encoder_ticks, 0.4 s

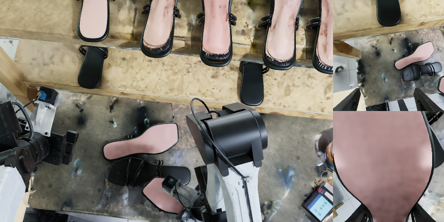R joints 20 140 15 44 -18 -37, 142 -70 86, 4 35 -94, 85 -50 -15, 59. L joints 24 71 26 -17 20 31, 262 236 299, 55 -11 -83, -20 -98 0, 80. Camera 55 -22 1069, 34 3 -94, 9 -100 0
2273,3642,2223,2547,1838,1625,59,2323,2854,2348,1857,2271,2396,80

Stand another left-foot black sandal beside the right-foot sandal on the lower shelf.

2274,3640,2216,2539,1833,1621,19,2323,2854,2348,1857,2271,2396,80
